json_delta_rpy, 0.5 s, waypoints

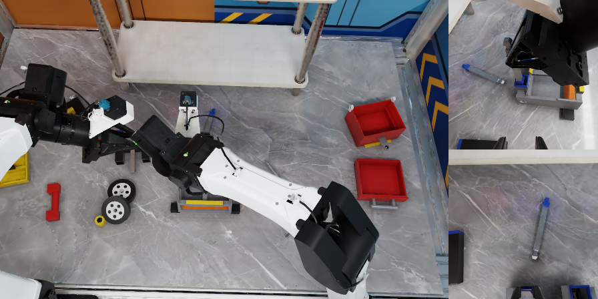R 346 24 131, 68 0 -73, 0 -100 0, 10. L 316 139 178, 14 -81 -57, -99 -16 -1, 23. Camera -43 -40 890, 43 -1 -90, 2 -100 2

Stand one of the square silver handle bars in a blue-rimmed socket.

{"right": {"position": {"x": -2.8, "y": 0.0, "z": -7.0}, "rotation": {"roll": -0.7, "pitch": 0.8, "yaw": -0.2}, "grip": 0.00}, "left": {"position": {"x": -0.1, "y": -0.5, "z": 0.8}, "rotation": {"roll": -0.2, "pitch": 0.2, "yaw": 0.1}, "grip": 0.25}}
